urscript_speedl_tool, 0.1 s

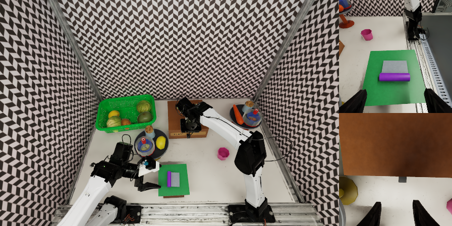R 88 741 486, -7 96 27, 100 6 5, 44. L -64 700 229, 87 49 0, 0 0 -100, 81. Camera 892, -1 77 63, 100 2 0

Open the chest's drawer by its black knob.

speedl(in_tool([-0.002, 0.004, 0.004, 0.00, 0.00, 0.00]), a=5) # right
rq_move(134) # right
speedl(in_tool([0.000, 0.000, 0.000, 0.00, 0.00, 0.00]), a=5) # left
rq_move(35) # left
